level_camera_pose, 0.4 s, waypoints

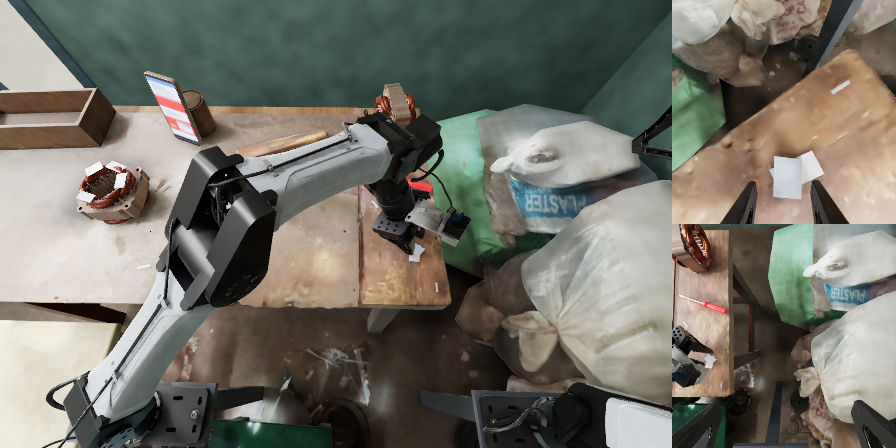R 364 240 214, 1 88 47, 100 1 -3, 94. L 141 527 233, 41 86 -30, -58 -1 -81, 40. Camera 543, -1 89 46, 100 1 0
R591560304501588547600501497094 L535632308541586470442499419040

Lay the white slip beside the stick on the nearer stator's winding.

R591560303501588547600501497095 L536632308542585468439500421041
